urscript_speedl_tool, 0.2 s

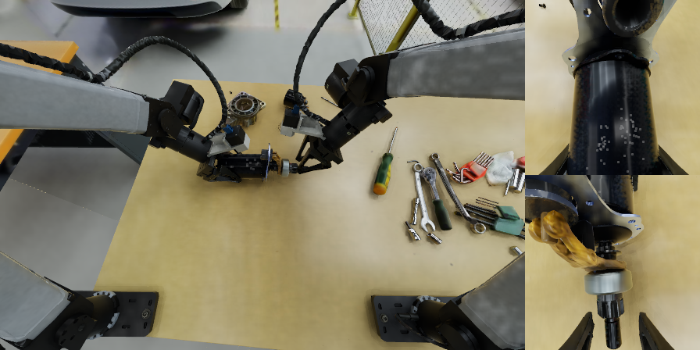R 91 400 210, -58 78 -25, 11 37 92, 44. L -64 422 208, 75 65 -15, -10 -11 -99, 63. Camera 450, -1 91 41, 100 1 0

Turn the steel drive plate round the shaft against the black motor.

speedl(in_tool([0.002, 0.005, -0.001, -0.01, 0.00, 0.01]), a=5) # right
rq_move(134) # right
speedl(in_tool([0.002, 0.001, 0.001, 0.01, 0.00, -0.02]), a=5) # left
rq_move(113) # left
